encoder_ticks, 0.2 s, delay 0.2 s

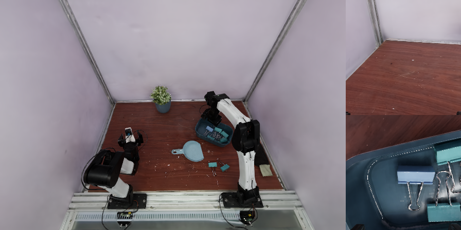R joints 16 126 118 -74 4 58, 445 -192 106, 12 -3 -99, -68 -73 -6, 68. L joints -7 90 10 73 -26 2, 354 333 119, 94 32 -12, 31 -95 -9, 87. Camera -122 53 874, 64 1 -77, -1 -100 -1
2235,3485,3386,1205,2090,2710,68,1969,3075,2165,2878,1751,2068,87

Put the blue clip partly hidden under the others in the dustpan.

2232,3498,3405,1172,2114,2751,68,1969,3075,2165,2878,1751,2068,87
